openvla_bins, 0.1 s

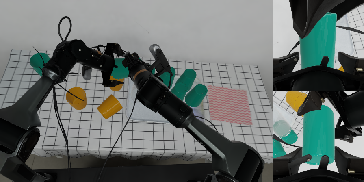R -4 -85 639, -19 -40 90, -53 -73 -44, 63. L -58 -84 700, 56 13 82, -9 99 -9, 99. Camera 838, 8 -45 -89

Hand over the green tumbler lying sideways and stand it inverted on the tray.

134 130 124 128 130 122 56 119 127 132 133 121 138 254
